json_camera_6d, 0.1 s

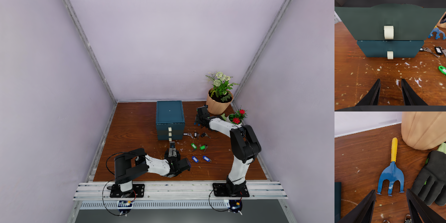R 273 59 981, 15 -4 99, 97 20 -14, 55. L 29 266 852, -4 -39 92, 100 -3 4, 44. Camera 867, -1 -65 -76
{"right": {"position": [0.273, 0.059, 0.981], "rotation": [0.196, -0.978, -0.075, 0.969, 0.205, -0.139], "gripper": 0.055}, "left": {"position": [0.029, 0.266, 0.852], "rotation": [-0.009, -0.920, -0.393, 0.999, -0.026, 0.037], "gripper": 0.044}}

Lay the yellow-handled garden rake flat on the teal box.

{"right": {"position": [0.284, 0.035, 1.026], "rotation": [0.203, -0.976, -0.084, 0.954, 0.217, -0.207], "gripper": 0.056}, "left": {"position": [0.025, 0.262, 0.846], "rotation": [-0.015, -0.910, -0.414, 0.999, -0.034, 0.040], "gripper": 0.044}}
